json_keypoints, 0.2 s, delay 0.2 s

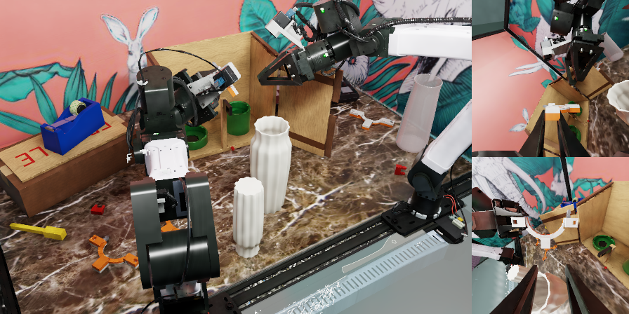R 267 -34 294, 32 88 -36, 81 -45 -38, 43. L 272 81 326, 45 -89 5, -56 -33 -76, 18. Camera -474 480 797, 67 -40 -62, -51 -86 0
{"right": {"points": [228.6, -139.2, 337.2, 241.3, -19.8, 305.9, 292.3, -48.2, 281.9]}, "left": {"points": [217.5, 188.3, 320.0, 261.3, 75.3, 312.0, 282.4, 87.7, 340.6]}}

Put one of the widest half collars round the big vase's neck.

{"right": {"points": [215.7, -125.2, 357.8, 239.6, -15.9, 303.9, 293.6, -49.7, 297.4]}, "left": {"points": [217.8, 188.9, 320.7, 265.7, 78.4, 316.2, 279.3, 86.0, 333.3]}}
